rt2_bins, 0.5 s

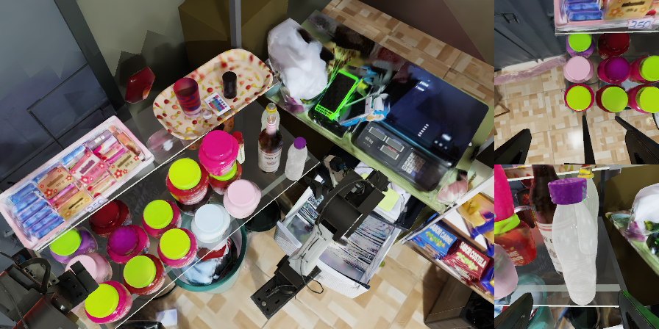R 193 -486 158, 97 6 -24, 5 -100 -5, 84. L 276 236 407, 49 1 -87, 1 -100 -1, 92. Camera -69 16 1231, 35 -29 -89, -64 -77 0

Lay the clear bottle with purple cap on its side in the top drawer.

0 128 128 128 129 128 128 20 128 128 128 128 128 128 0
